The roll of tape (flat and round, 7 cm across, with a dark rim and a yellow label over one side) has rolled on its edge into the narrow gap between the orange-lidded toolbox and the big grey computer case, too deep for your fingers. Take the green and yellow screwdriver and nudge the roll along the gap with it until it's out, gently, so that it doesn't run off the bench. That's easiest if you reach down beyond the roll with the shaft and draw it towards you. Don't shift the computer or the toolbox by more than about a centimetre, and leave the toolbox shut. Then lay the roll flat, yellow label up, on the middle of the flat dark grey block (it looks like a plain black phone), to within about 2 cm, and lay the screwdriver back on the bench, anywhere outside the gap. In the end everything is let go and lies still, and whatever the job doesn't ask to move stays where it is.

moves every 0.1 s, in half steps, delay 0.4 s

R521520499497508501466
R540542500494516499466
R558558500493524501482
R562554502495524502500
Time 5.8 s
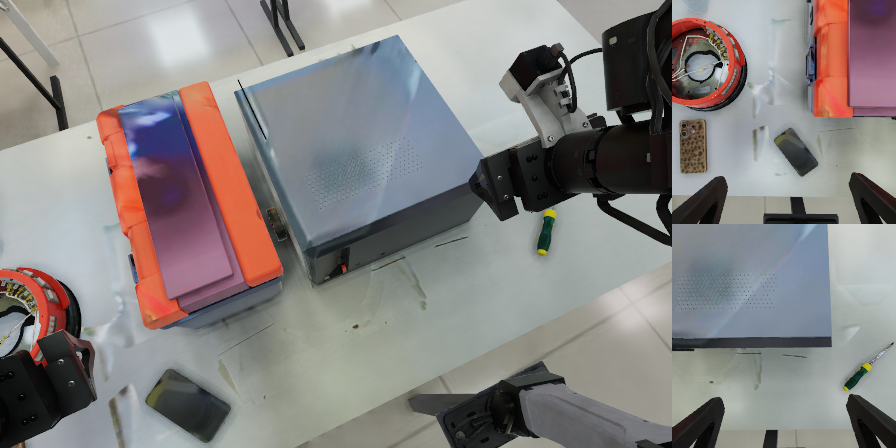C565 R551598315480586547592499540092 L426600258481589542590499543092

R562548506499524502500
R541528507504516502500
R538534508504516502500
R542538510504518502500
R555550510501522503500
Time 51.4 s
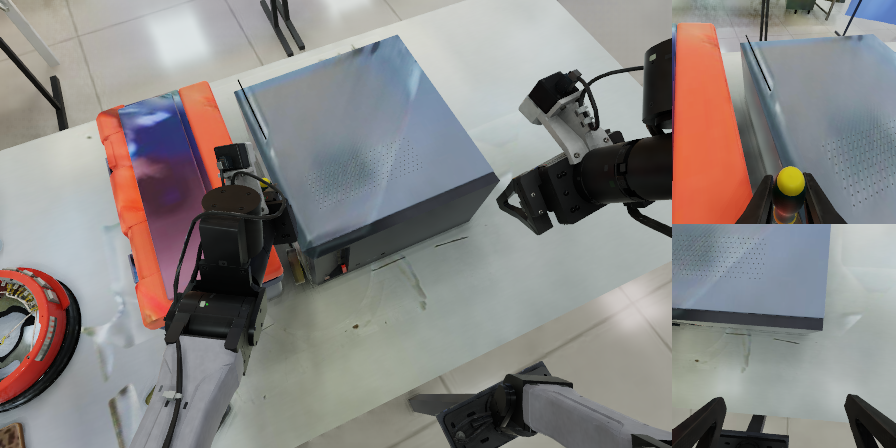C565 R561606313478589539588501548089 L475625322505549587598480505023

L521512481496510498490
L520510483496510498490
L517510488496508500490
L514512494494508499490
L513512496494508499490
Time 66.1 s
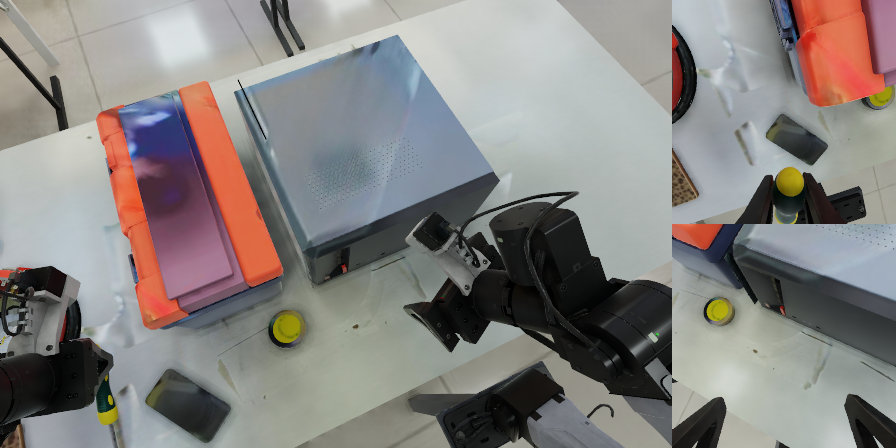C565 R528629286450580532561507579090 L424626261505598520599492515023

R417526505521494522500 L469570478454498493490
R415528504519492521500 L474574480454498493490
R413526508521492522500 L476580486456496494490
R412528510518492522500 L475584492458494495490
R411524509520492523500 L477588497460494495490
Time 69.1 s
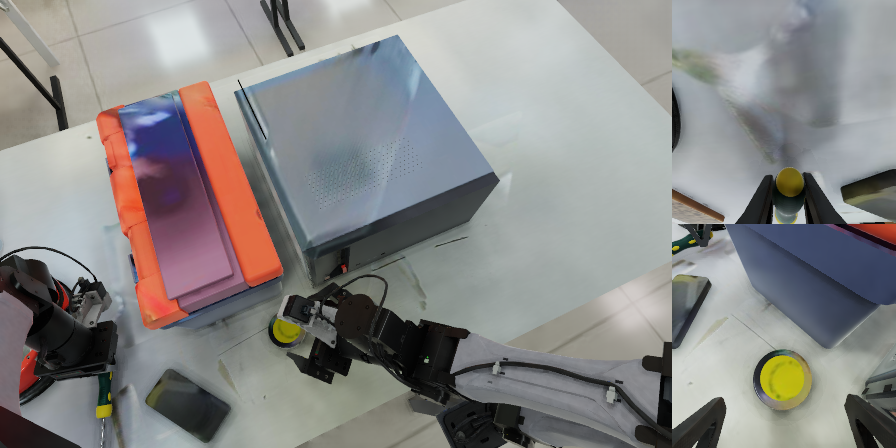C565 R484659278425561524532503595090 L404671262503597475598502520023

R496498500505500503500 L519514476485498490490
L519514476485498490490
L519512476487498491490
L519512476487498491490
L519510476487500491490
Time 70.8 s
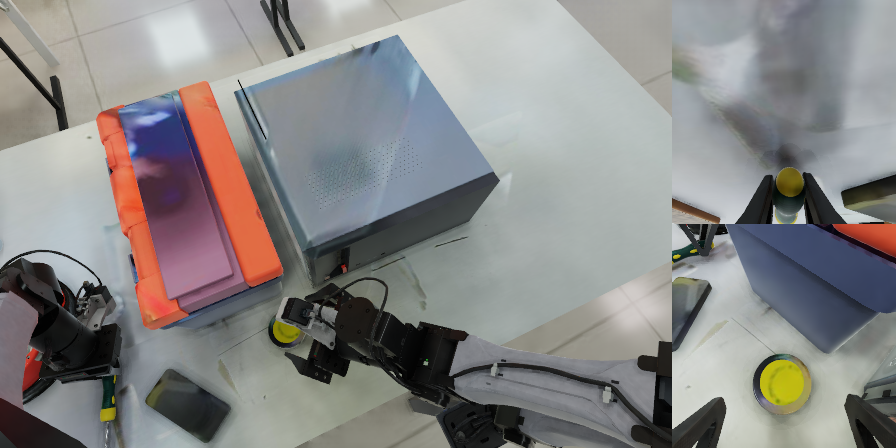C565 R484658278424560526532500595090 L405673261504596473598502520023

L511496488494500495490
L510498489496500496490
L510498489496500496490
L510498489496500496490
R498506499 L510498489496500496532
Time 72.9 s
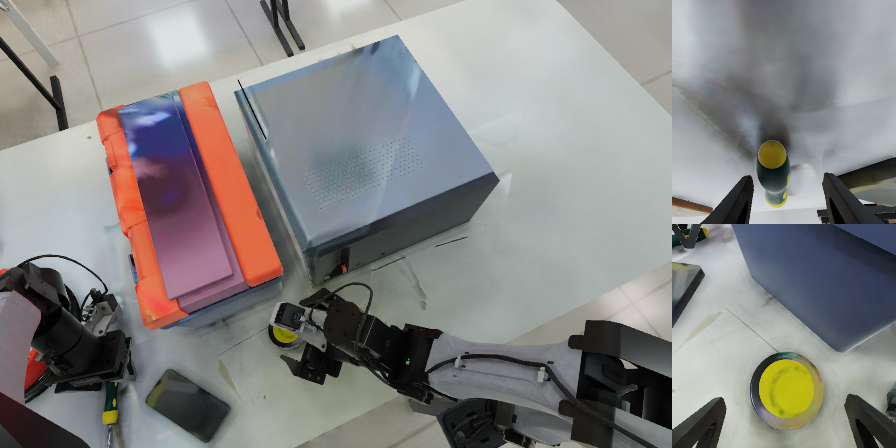C565 R481666278425561524531500595090 L408671257509594466598498520053

R490506506 L490452511515500505500
R490506506 L489448512515500505500
R489506508 L489448512518500505500
R490506506 L489450512516500504500
R490506506 L489448512518500505500
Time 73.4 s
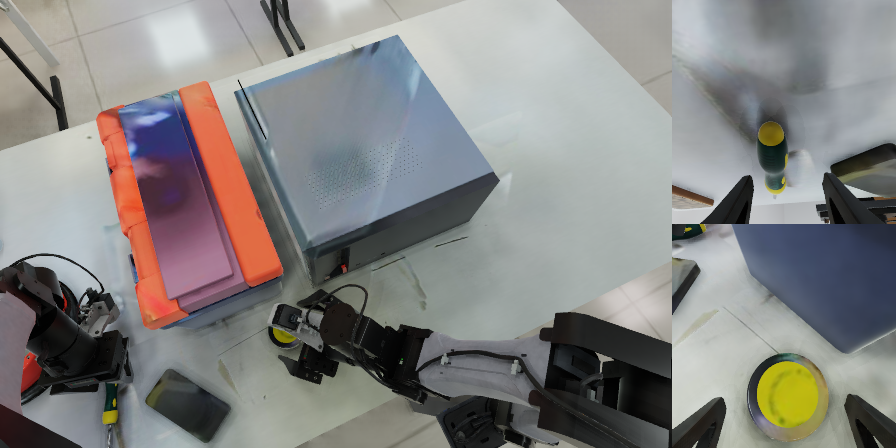C565 R479669278425561524531500595090 L408668257508594467598499520053

R490506506 L487448512518500505500
R490506506 L487448512518500505500
R490506506 L487448513518500505500
R490506506 L488448514518502505500
R491504504 L488448514518502505500
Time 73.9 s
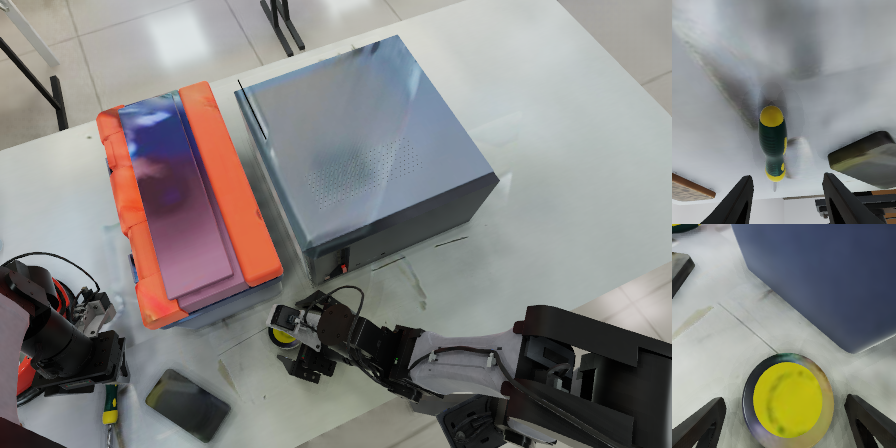C565 R478672278425561524531500595090 L408665256507594468598499521053

R491504504 L489446512518502505500
R494506504 L489446512518500505500
R496508504 L489448512518500505500
R501512503 L489448512519500503500
R504514502 L489448512519500503500
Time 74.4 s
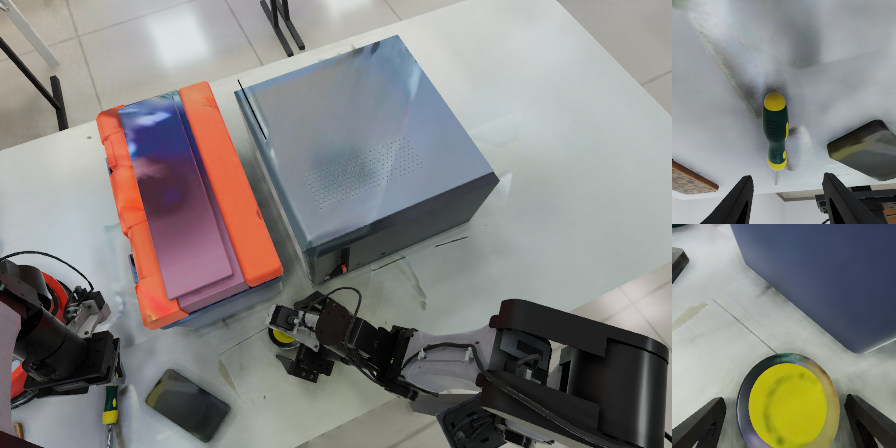C565 R477674279424560525531500595090 L408662256507595469598500520053

R504518502 L489448512521500504500
R506522501 L491454513519500503500
R509528500496502496500 L493458514519500503500
R510526498496502494500 L494462517519502503500
R513526497495502493500 L494464517517500502500
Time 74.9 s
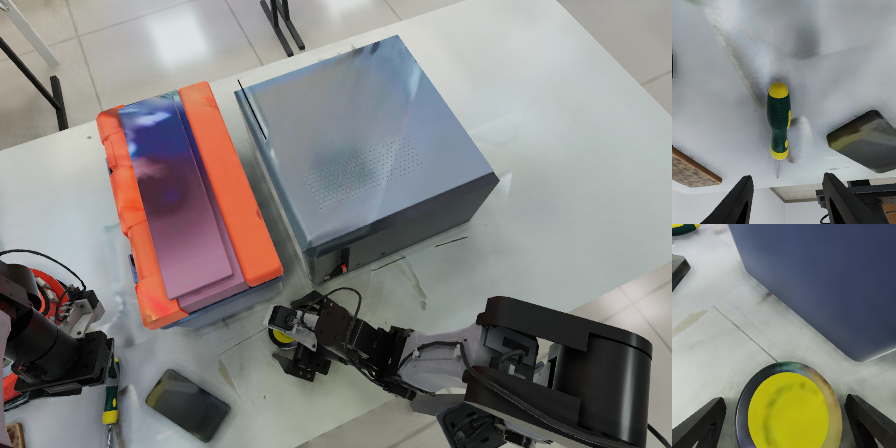C565 R476674279422558525531500595090 L407659256506595470598500521053

R515528496494502490500 L494464517519500503500
R515528496494502490500 L494466517519500503500
R515528496494502490500 L494466517519500503500
R515528496494502490500 L492466516518500505500
R516528495495502488500 L492466516516500504500
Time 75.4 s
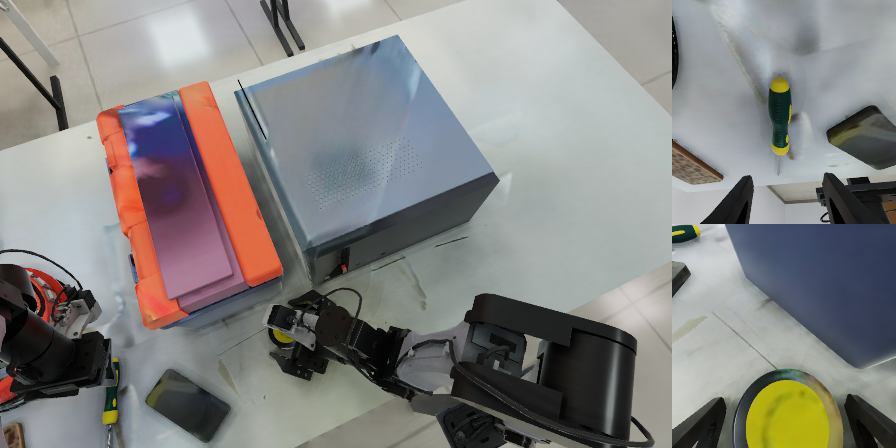C565 R475674280421555526531500595090 L407658256506595471598500520053

R518528496495502488500 L492466516516500504500
R518528496495502488500 L492466516516500504500
R518528496495502488500 L492468516518500505500
R518528496495502488500 L492468516518500505500
R518528496495502488500 L493470514516500504500
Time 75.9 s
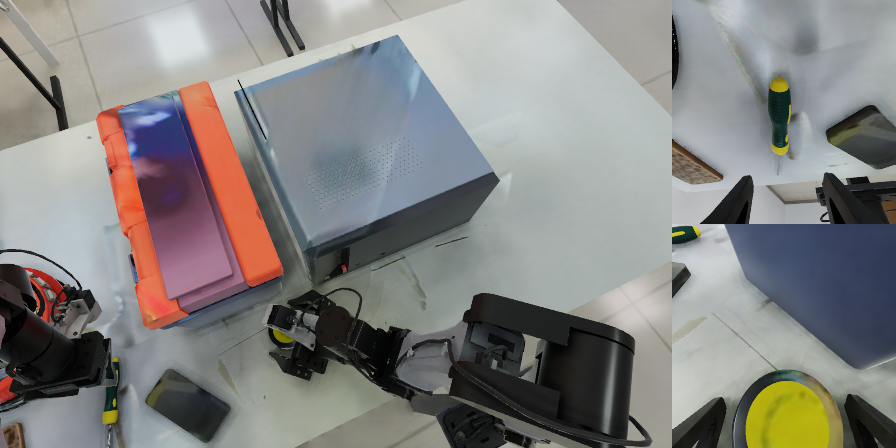C565 R475674280421555526531500595090 L407658256506595471598500520053

R518526496495502488500 L493476514514500503500
R516526495494502490500 L494480513513500502500
R516526495494502490500 L494480513513500502500
R516526495495502488500 L494480513513500502500
R515526496496500489500 L494480513513500502500
R515526496496500489500 L494480513513500502500
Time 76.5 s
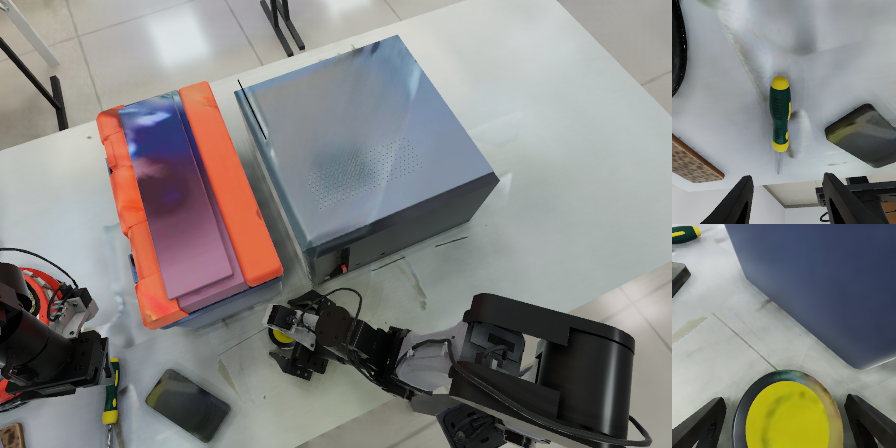C565 R475674280421555526531500595090 L407656256505596473598500520053

R515526496496500489500 L495482511511502501500
R500500500500500500500 L500500500500500500500
L500500500500500500500
L501504498
L501504498
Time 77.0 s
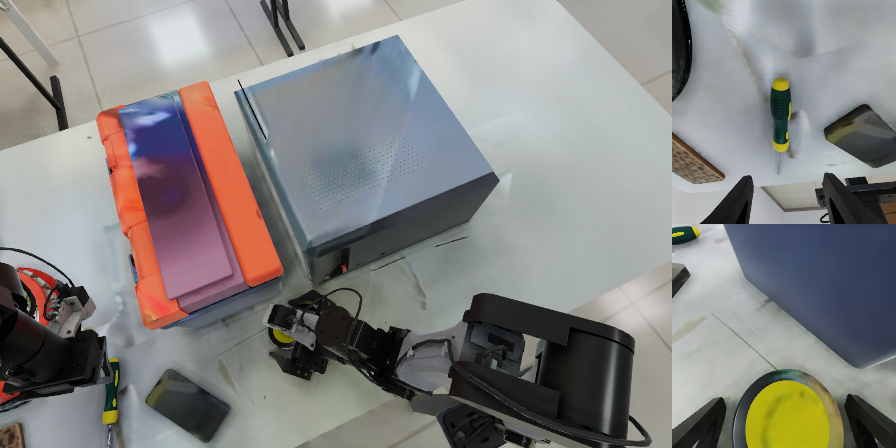C565 R475674280421555526531500595090 L407654257505597476598500521053

R500502500500500500460 L501504498
R500502500500500500460 L501504498
R500500500500500500460 L501504498
R500500500500500500460 L501504498
R500500500500500500460 L501504498
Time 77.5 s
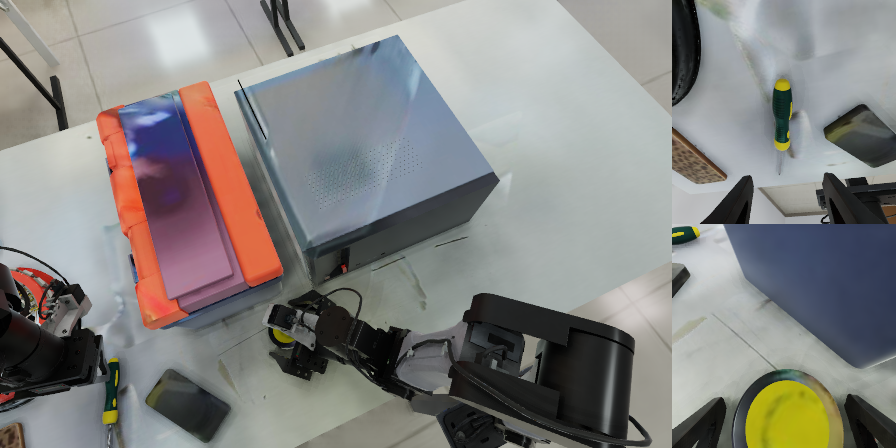C565 R475674279421555526531500595071 L407654257505597477598500520053

R500500500500500500460 L501504498
L501504498
L501504498
R497474492 L501504498
R495448484500498500490 L501504498
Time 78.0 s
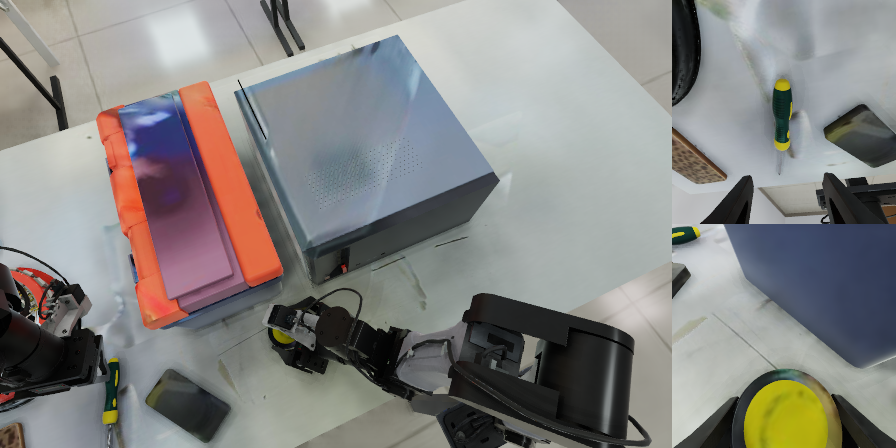C565 R475674279421555526532500595067 L407654257505597477598500520053

R472418461500494500490
R446388448500492504490
R418394450502494510490
R407412458501498512490
R413438463500500509490
R438456480498504508490
R432462479497504510490
R423458475498502513490
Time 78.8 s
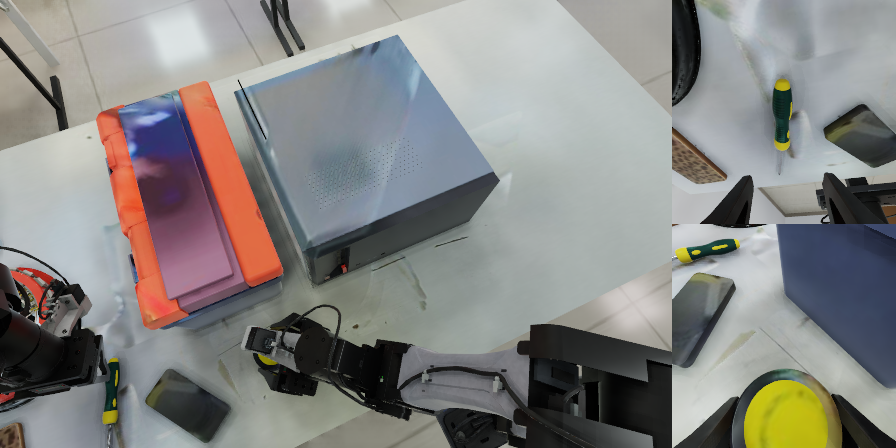C565 R467664268421558520523498597067 L407654257505597477598500520053

R402452464499500515490
R417448474498500517490
R420452476498502517490
R423460479499504515490
R417464474499502515490
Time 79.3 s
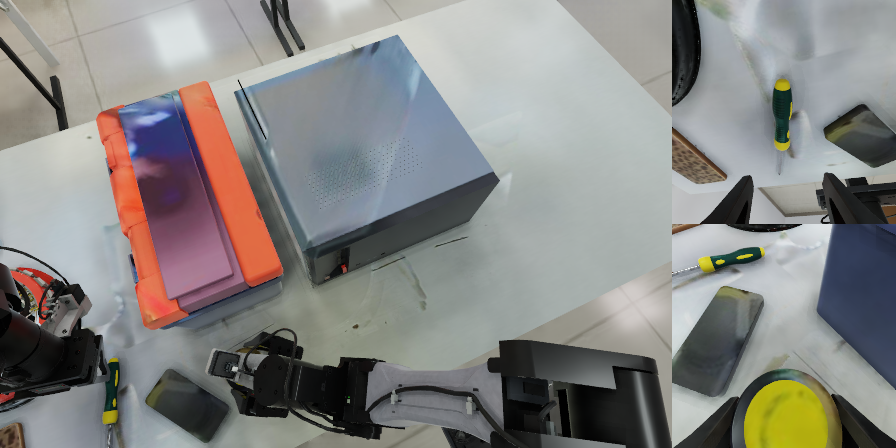C565 R457665260423561517520498598067 L407654257505597477598500520053

R421462474498502517490
R436456485498504517490
R442456491495504518490
R445456493495504518490
R445458493496504516490
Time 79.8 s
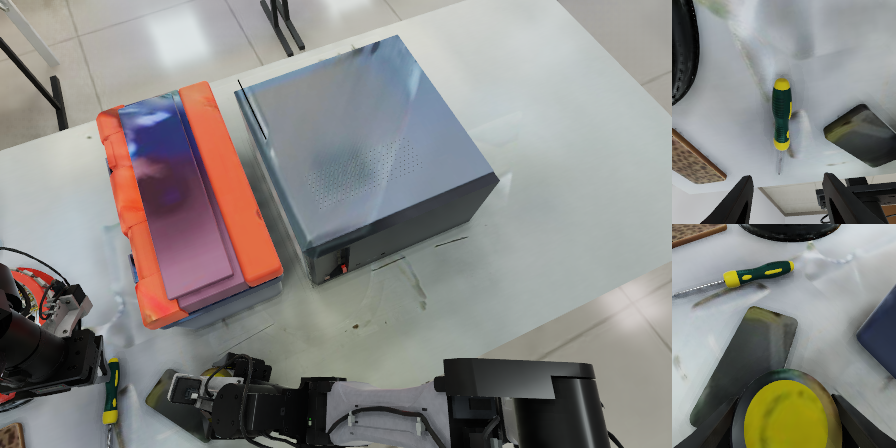C565 R447666253423561516517497598067 L407654257505597477598500520053

R448458492498504517490
R451456491498504517490
R452456494497504519490
R452456494495504518490
R451454495495504518490
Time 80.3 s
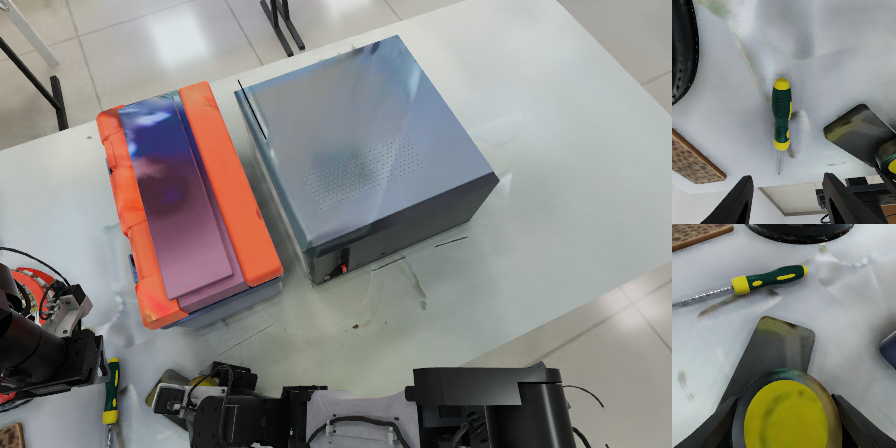C565 R442668251423562515517497598067 L407654257505597477598500520053

R454450497497504519490
R458448499497504519490
R464450500497504519490
R463450502497504519490
R463450502497502519490
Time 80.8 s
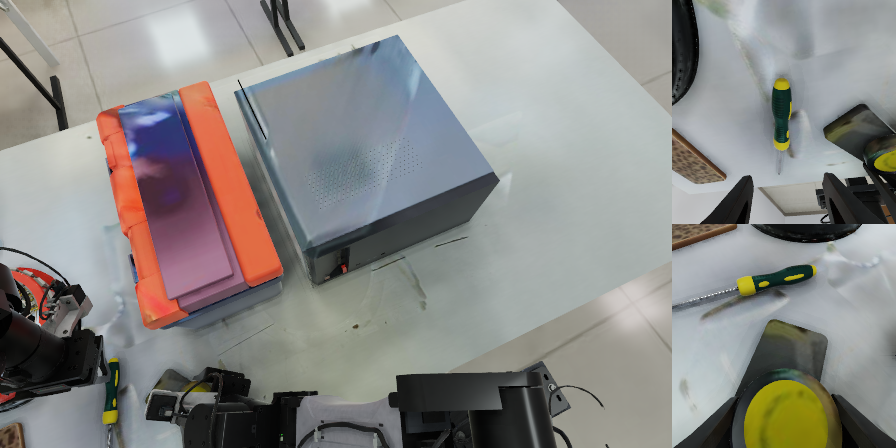C565 R440669249423562515517497598067 L407654257505597477598500520053

R463450502497502519490
R464448500497502519490
R463448502497502519490
R464448500497502519490
R464448500497502519490
R463448502497502519490
R463448502497502519490
R464450500497502519490
R464448500497502519490
R464448500495502518490
R464448500497502519490
R464448500497502519490
R463448502497502519490
R463448502495502518490
R464448500497502519490
R464448500497502519490
R464448500497502519490
R463448502495502518490
R464448500495502518490
R466454501496502516490
R473460500497502514490
R475462501497502514490
R475462501497502514490
R469464500497502514490
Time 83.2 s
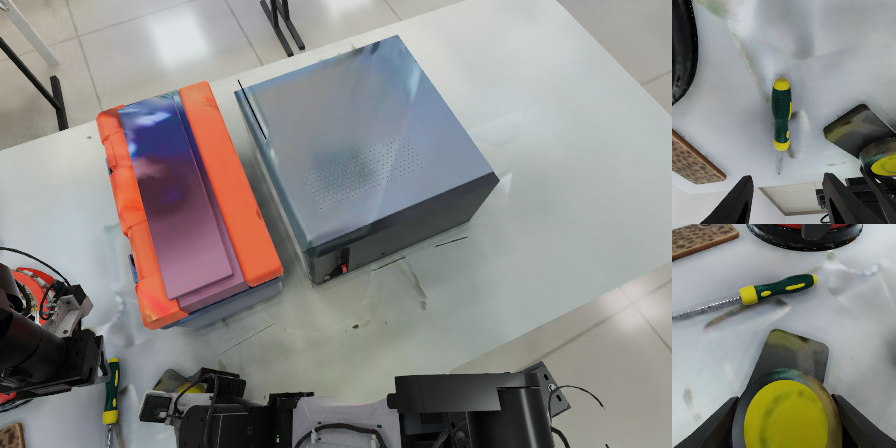C565 R438668249422560516517497598067 L407654257505597477598500520053

R463466502497502514490
R463466502497502514490
R463472502497502514490
R466474501497502514490
R466472501497502514490
R468472502497502514490
R468470502496502516490
R468468502496502516490
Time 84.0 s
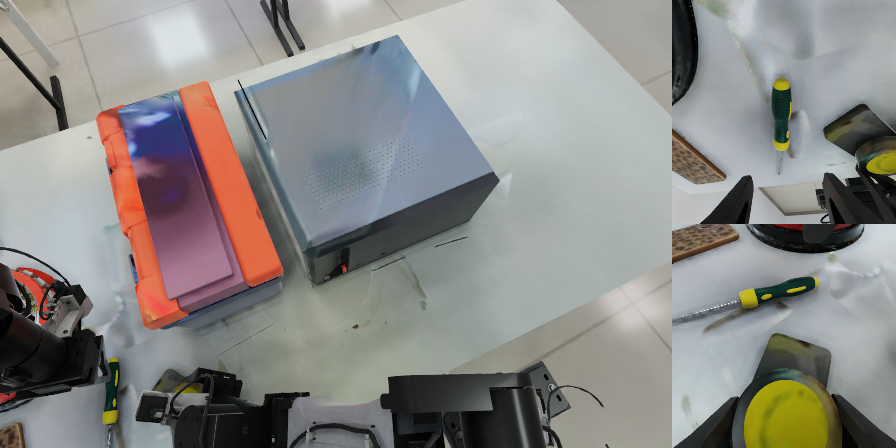C565 R437669249422561516517497598067 L407654257505597477598500520053

R470474501496502516490
R470480501496502516490
R472480502497502514490
R475486501498502513490
R479490501496502512490
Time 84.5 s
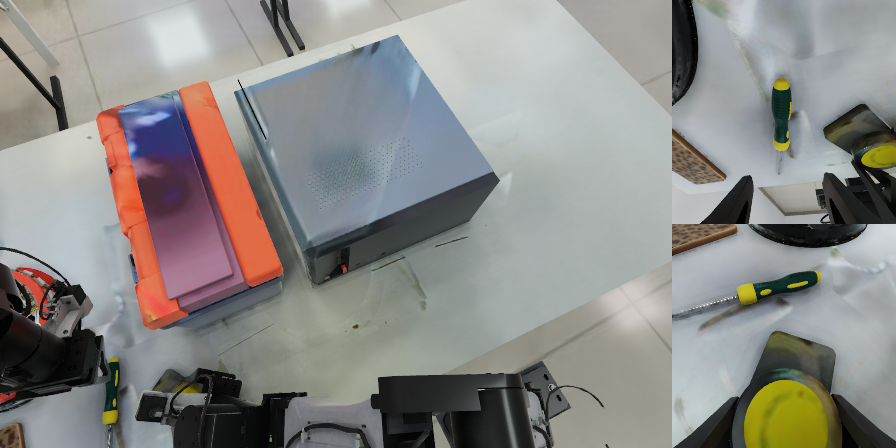C565 R436670249422561516517497598067 L407654257505597476598500520053

R481492502497502510490
R484496501498502508490
R486502502496502507490
R487506500497502505490
R488510501
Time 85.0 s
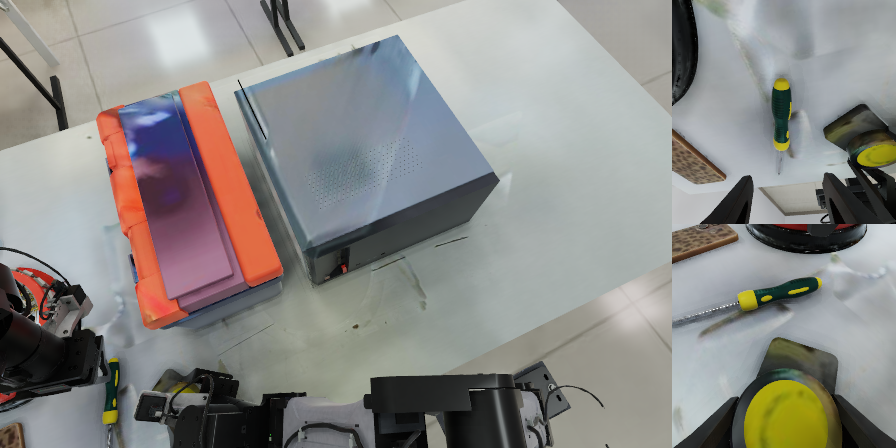C565 R434670249420558516518498598067 L407654257505597476598500520053

R500500500500500500490
R500500500
hold
hold
R500500500500500500522
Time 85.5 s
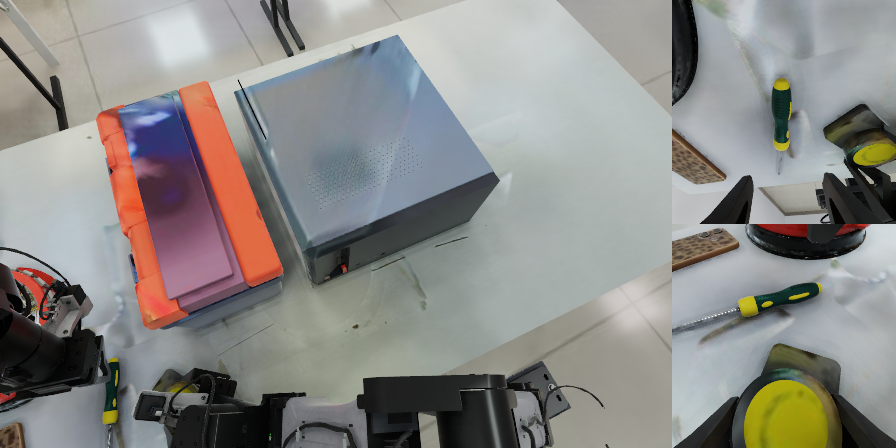C565 R433671249418555516518499598067 L407654257505597476598500520053

R500498500500500500522
R505476498501500498520
R507450499
R522414496499500497500
R530370493496500498500
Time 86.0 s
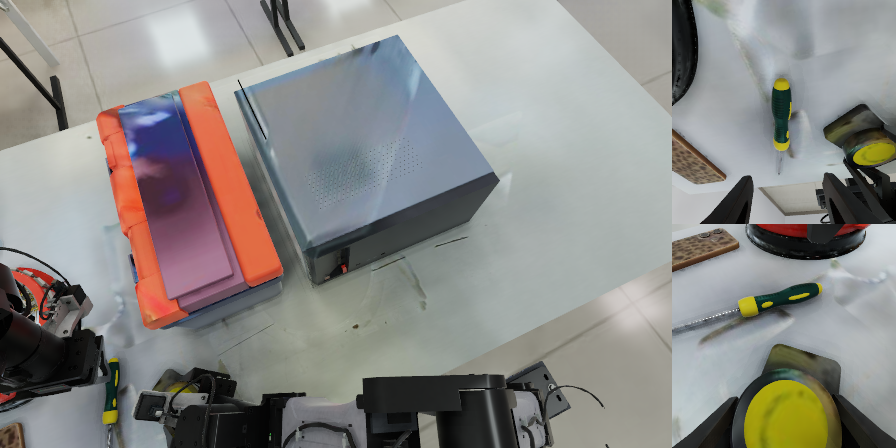C565 R433671249419556516518499598087 L407654257505597476598500520053

R547348490496500496500
R563358487493500487500
R565394486494500481500
R562418489493500479500
R542446492494500486500
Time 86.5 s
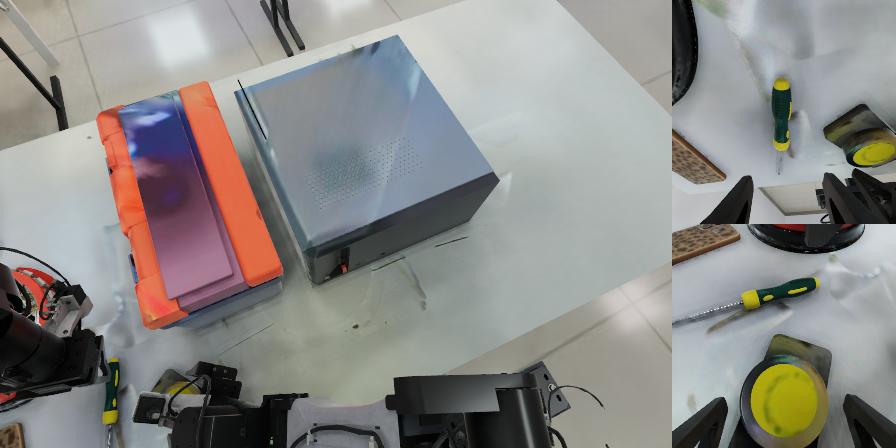C565 R439660249422561515517498598087 L407654257505597476598500520053

R525460495495502493500
R509466496
R498460495495500506500
R491452496495500511500
R488448496495500513500
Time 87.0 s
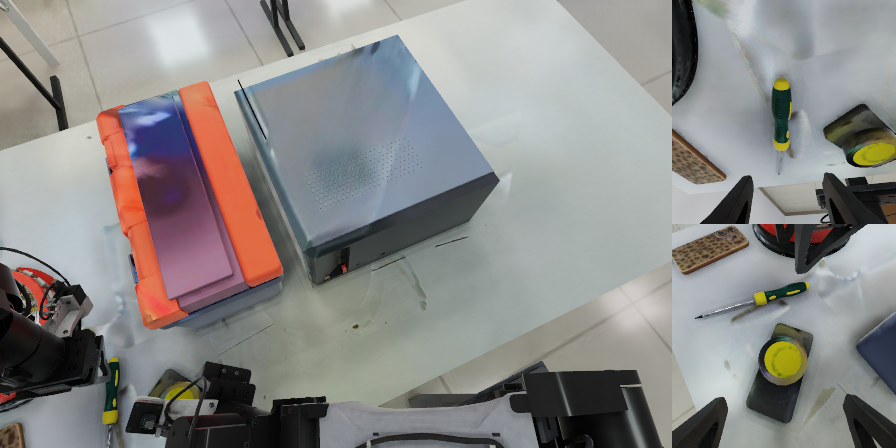C565 R449650247431571514517497599087 L407654257505597476598500520053

R487448495495500513500
R487448495495500513500
R487448495495500513500
R487446495495500513500
R487446495495500515500
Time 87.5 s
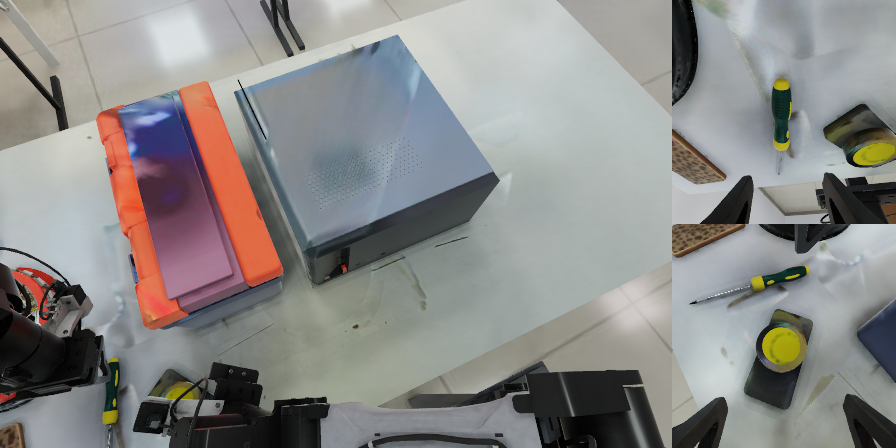C565 R451652247433573514517496599087 L407654257505597476598500520053

R485446495495500515500
R484446496495500515500
R484446496495500515500
R485446495495500515500
R485446495495500515500
R484446496495500515500
R484446496495500515500
R484446496495500515500
R485446495495500515500
R484446496495500515500
R487448495495500513500
R488454496495500513500
R488456496496500512500
R491458496496500512500
R491458496496500512500
R491458496496500512500
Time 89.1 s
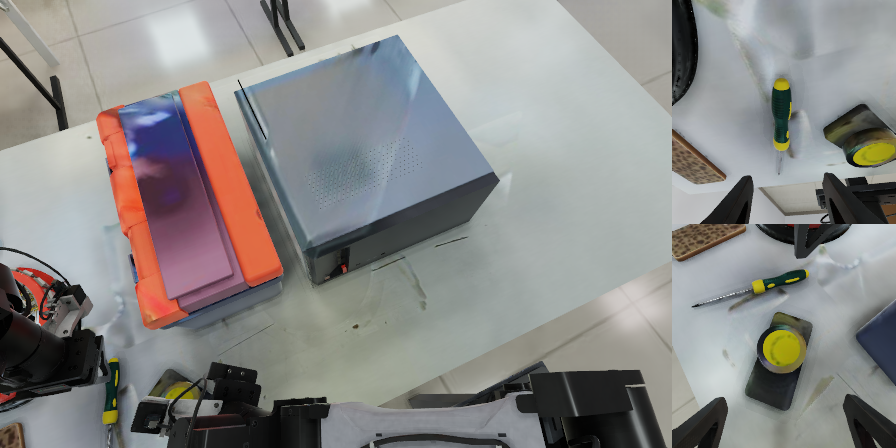C565 R450650247432572514517497599087 L407654257505597476598500520053

R491458496496500512500
R491460496496500512500
R491464496497500510500
R491476496496500507500
R493488496
R495492497
R496492496
R495492497
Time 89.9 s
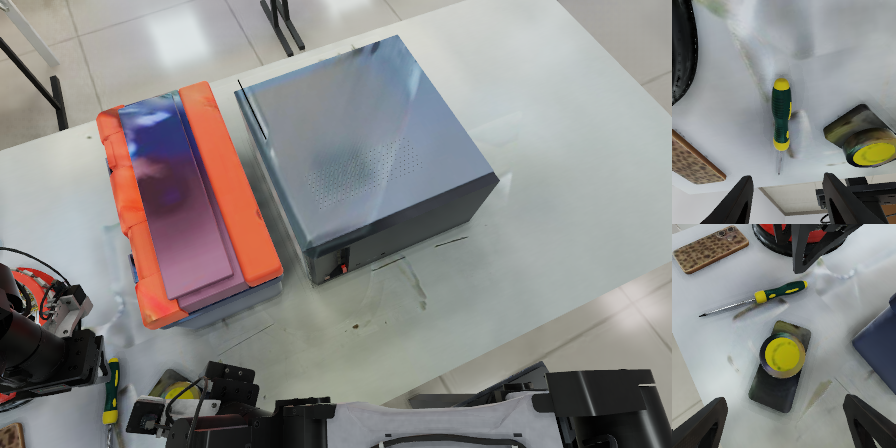C565 R449646247430570514517498598087 L407654257505597476598500520053

R495492497
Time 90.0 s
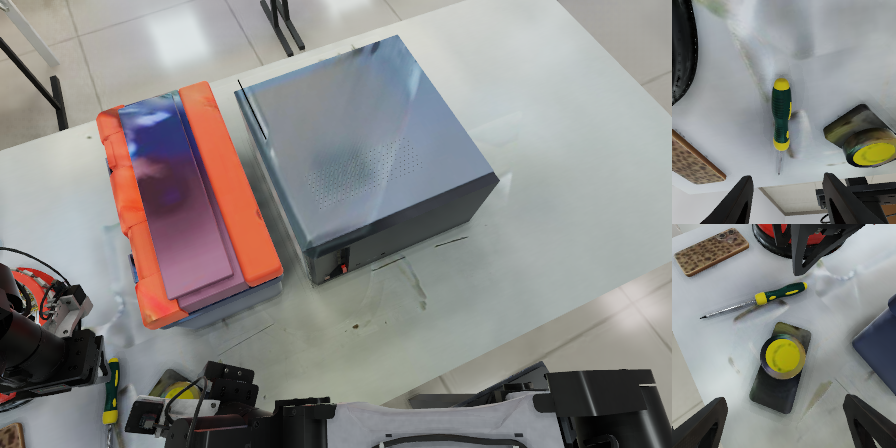C565 R449646247430570514518498598087 L407654257505597476598500520053

done
